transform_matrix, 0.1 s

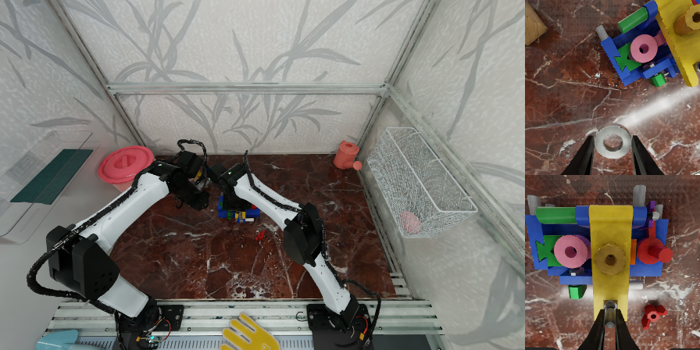R 342 30 116, 20 0 -98, 1 -100 0, 9. L 337 165 158, 22 -13 -97, -48 -87 1, 31. Camera -53 -57 797, 64 0 -77, 0 -100 0
right matrix: 0.980 0.012 0.200 0.342 0.012 -1.000 0.003 0.030 0.200 0.000 -0.980 0.116; gripper: 0.009
left matrix: 0.847 -0.485 0.220 0.337 -0.466 -0.874 -0.134 0.165 0.257 0.011 -0.966 0.158; gripper: 0.031

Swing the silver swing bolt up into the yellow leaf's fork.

right gripper: 0.032
left gripper: 0.021
